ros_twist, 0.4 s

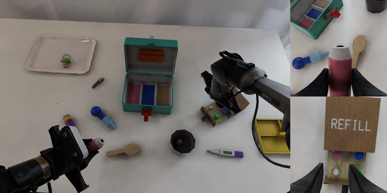R 361 -220 72, 14 -20 -97, -85 -53 -1, 33. L 157 160 143, 54 -47 -70, -80 -54 -25, 29. Camera 6 10 693, 50 2 -87, 5 -100 1

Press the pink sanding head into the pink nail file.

right_twist: {linear: {x: 0.005, y: -0.009, z: -0.033}, angular: {x: -0.01, y: 0.01, z: 0.00}}
right_gripper: {position: 0.033}
left_twist: {linear: {x: 0.000, y: 0.000, z: 0.000}, angular: {x: 0.00, y: 0.00, z: 0.00}}
left_gripper: {position: 0.000}
